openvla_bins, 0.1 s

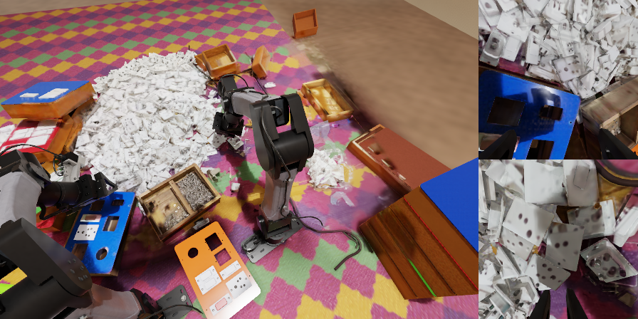R -60 -96 833, -28 29 91, 95 24 22, 18. L -400 98 642, 20 14 97, 90 -43 -12, 82. Camera 707, 0 -57 -82

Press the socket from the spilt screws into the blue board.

129 129 128 131 129 119 130 129 125 124 130 129 124 226
